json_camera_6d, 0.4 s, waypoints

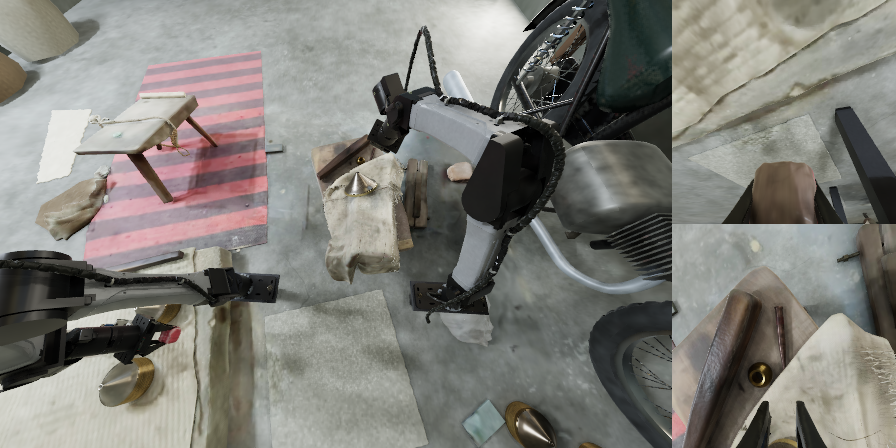R 149 -268 647, -2 -7 100, 89 44 5, 20. L -491 324 551, 30 41 86, 23 -91 35, 34. Camera 884, -3 -40 -92
{"right": {"position": [0.149, -0.268, 0.647], "rotation": [0.445, -0.894, -0.054, 0.895, 0.443, 0.054], "gripper": 0.020}, "left": {"position": [-0.491, 0.324, 0.551], "rotation": [-0.926, -0.095, 0.364, 0.232, -0.906, 0.353], "gripper": 0.034}}

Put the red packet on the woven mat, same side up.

{"right": {"position": [0.149, -0.268, 0.647], "rotation": [0.445, -0.894, -0.053, 0.895, 0.443, 0.055], "gripper": 0.021}, "left": {"position": [-0.511, 0.466, 0.506], "rotation": [-0.947, 0.240, 0.214, -0.151, -0.920, 0.362], "gripper": 0.000}}
